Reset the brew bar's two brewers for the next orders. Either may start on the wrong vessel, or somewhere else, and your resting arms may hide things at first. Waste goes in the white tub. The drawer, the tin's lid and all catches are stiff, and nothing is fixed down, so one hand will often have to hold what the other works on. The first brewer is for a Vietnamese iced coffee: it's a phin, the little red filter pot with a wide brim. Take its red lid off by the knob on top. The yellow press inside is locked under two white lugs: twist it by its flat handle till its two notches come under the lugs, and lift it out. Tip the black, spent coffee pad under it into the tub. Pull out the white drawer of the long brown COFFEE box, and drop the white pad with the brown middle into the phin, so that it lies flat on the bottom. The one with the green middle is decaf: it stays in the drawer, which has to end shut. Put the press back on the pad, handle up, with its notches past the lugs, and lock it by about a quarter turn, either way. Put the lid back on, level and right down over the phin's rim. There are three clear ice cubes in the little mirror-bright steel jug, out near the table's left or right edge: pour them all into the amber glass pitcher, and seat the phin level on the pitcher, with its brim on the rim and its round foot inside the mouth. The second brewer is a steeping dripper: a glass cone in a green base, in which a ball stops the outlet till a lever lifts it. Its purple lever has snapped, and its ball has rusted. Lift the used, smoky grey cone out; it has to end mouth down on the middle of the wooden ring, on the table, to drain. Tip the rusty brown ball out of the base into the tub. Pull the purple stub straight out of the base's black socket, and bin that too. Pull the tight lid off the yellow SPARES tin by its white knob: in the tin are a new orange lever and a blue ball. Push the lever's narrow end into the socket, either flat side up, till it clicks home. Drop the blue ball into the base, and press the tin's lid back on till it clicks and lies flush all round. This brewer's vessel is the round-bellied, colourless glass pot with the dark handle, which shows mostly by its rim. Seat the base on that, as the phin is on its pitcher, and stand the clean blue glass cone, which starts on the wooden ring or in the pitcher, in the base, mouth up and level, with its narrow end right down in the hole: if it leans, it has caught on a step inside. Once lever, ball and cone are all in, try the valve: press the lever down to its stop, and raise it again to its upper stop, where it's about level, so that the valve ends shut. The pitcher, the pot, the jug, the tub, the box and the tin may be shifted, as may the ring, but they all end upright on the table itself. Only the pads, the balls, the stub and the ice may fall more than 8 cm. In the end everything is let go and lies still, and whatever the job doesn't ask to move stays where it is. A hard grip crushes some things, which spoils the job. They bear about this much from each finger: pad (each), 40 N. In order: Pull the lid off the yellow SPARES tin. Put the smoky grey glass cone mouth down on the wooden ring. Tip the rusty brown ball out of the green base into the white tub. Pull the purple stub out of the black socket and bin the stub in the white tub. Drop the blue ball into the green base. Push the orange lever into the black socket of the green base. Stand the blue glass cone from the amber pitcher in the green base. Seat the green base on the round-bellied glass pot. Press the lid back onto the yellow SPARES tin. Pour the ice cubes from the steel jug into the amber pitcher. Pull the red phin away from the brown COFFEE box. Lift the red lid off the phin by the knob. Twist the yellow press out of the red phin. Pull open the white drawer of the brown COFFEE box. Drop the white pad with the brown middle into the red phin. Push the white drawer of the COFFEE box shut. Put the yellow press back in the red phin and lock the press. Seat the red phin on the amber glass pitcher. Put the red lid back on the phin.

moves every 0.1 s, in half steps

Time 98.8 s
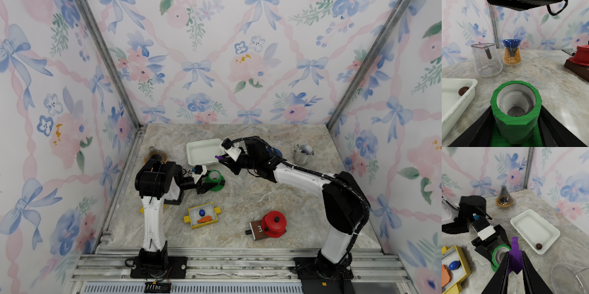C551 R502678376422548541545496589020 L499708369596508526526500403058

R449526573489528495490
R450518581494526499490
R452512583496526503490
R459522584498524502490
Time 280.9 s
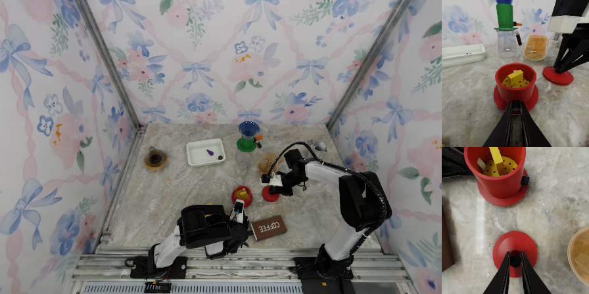C551 R562714355452588500500500600018 L526712339527520594596498473013

R504504503 L498506500
R504504501 L498508498
R504504501 L498508500
R504504499 L498506500
R504504499500500498519 L498506500
R504504499500502498519 L498508498
R512478498500502498517 L498506500
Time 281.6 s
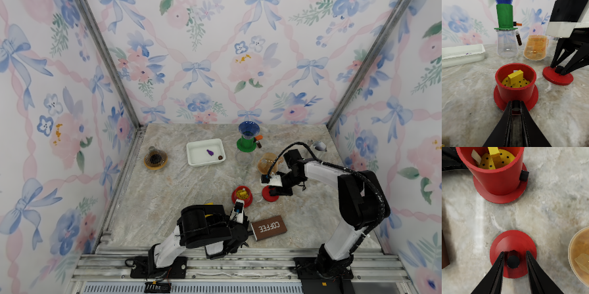C551 R562715356453588501500499600035 L526712339527520594596498473013

R513446494 L498506500
R485420490501494490500 L498506500
R450396488506486483500 L498506500
R419390482509480477496 L498506500
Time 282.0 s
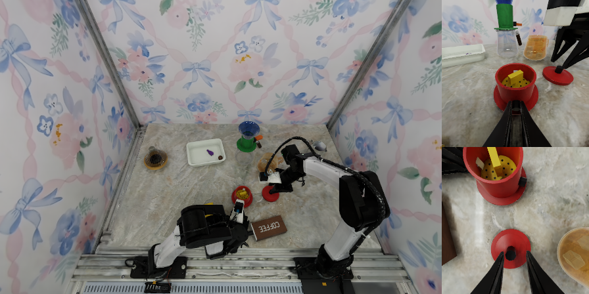C551 R559708357461592500494497600035 L526712339527520594596498473013

R409400469504480471500 L500506500
R421424464500486468494 L500506500
R431442467500490466500 L498506500
R462472471494498472500 L498508500
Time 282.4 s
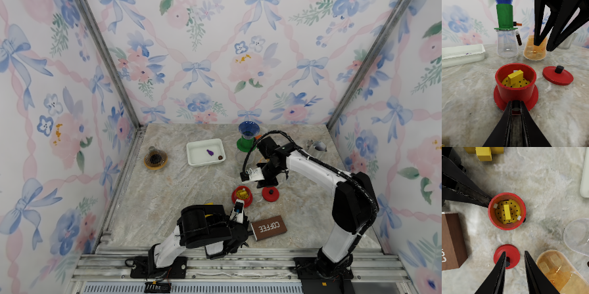C551 R542697355474597502478492597030 L526712339527520594596498473013

R468488470492498473500 L498508498
R470490474495498474500 L498506500
R461484481499496476500 L498508500
R459488477500494482500 L500506500
